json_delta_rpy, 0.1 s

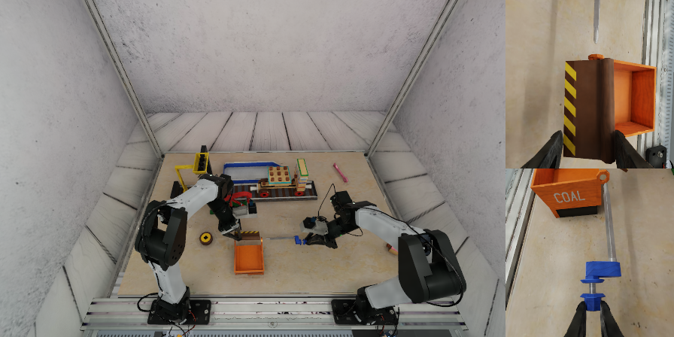R 212 -143 86, -9 71 -70, 100 4 -9, 14. L 236 114 99, -34 -46 -82, -91 -7 42, 49. Camera -125 54 880, 66 1 -75, 0 -100 -1

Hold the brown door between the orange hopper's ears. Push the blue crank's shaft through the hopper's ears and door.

{"right": {"grip": 0.00}, "left": {"position": {"x": 0.1, "y": 0.2, "z": 0.7}, "grip": 0.42}}
